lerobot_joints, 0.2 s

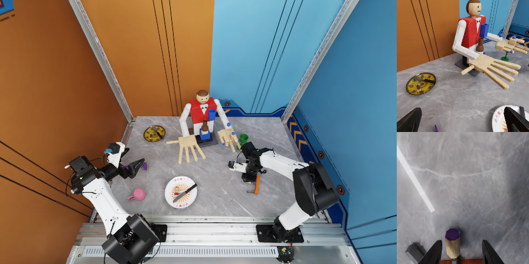R joints 21 94 55 -46 -1 -48, 266 -202 35, 6 4 -100, 93 -35 4, 45. L joints 48 59 55 -58 74 62, 249 337 285, 80 -55 -25, -57 -82 0, 94. Camera -123 55 885, 64 1 -77, 0 -100 -1
{"right_j1.pos": 20.8, "right_j2.pos": 93.8, "right_j3.pos": 55.3, "right_j4.pos": -46.1, "right_j5.pos": -1.2, "right_j6.pos": -48.5, "right_grip.pos": 48, "left_j1.pos": 47.7, "left_j2.pos": 59.1, "left_j3.pos": 54.8, "left_j4.pos": -58.1, "left_j5.pos": 74.2, "left_j6.pos": 61.5, "left_grip.pos": 100}

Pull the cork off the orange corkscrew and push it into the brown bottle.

{"right_j1.pos": 21.1, "right_j2.pos": 95.9, "right_j3.pos": 54.1, "right_j4.pos": -44.8, "right_j5.pos": -1.5, "right_j6.pos": -48.6, "right_grip.pos": 49, "left_j1.pos": 47.7, "left_j2.pos": 59.1, "left_j3.pos": 54.8, "left_j4.pos": -58.1, "left_j5.pos": 74.2, "left_j6.pos": 61.5, "left_grip.pos": 100}
